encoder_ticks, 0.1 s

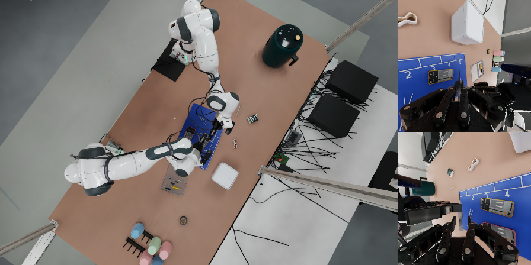R joints 15 20 25 -116 61 149 -13, 477 -17 198, -2 70 -71, 1 -71 -70, 36. L joints -38 24 -3 -108 -67 146 12, 510 1 195, 1 -71 -70, 2 -70 71, 14. Camera 513 -136 1423, -7 10 -99, 84 54 0
2221,2273,2335,734,2742,3742,1903,36,1620,2320,2012,817,1290,3709,2186,14

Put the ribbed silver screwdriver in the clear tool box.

2230,2290,2337,747,2740,3755,1904,36,1620,2320,2012,817,1290,3709,2186,0
